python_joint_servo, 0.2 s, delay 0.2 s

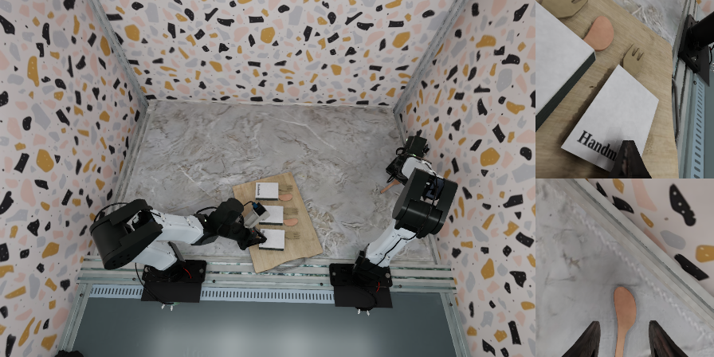R joints -24 101 61 -21 12 19, 362 -502 52, 35 -38 -86, -72 -70 1, 44. L joints -53 79 15 20 31 -17, 103 19 40, -4 -80 -59, -75 -37 55, 0. Camera -190 14 960, 50 -1 -87, 2 -100 2
right.servo_j([-0.412, 1.768, 1.060, -0.363, 0.206, 0.328])
right.gripper.move(0.044)
left.servo_j([-0.926, 1.385, 0.270, 0.346, 0.535, -0.304])
left.gripper.move(0.000)

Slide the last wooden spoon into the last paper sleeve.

right.servo_j([-0.417, 1.784, 1.050, -0.336, 0.199, 0.319])
right.gripper.move(0.050)
left.servo_j([-0.922, 1.391, 0.275, 0.317, 0.511, -0.299])
